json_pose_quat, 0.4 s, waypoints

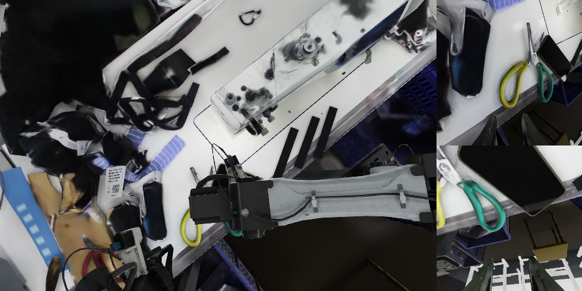R 130 -14 111, -26 7 -96, -28 -96 1, 40. L 179 190 114, 23 -52 -82, -33 -83 44, 29. Camera 236 -8 773, 9 -7 -99, -61 -80 0
{"right": {"position": [0.130, -0.014, 0.111], "rotation": [0.015, -0.981, 0.143, 0.133], "gripper": 0.040}, "left": {"position": [0.179, 0.190, 0.114], "rotation": [0.255, 0.945, -0.133, 0.158], "gripper": 0.029}}

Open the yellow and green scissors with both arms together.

{"right": {"position": [0.134, -0.006, 0.128], "rotation": [0.041, -0.982, 0.134, 0.129]}, "left": {"position": [0.184, 0.188, 0.128], "rotation": [0.262, 0.937, -0.151, 0.176], "gripper": 0.030}}
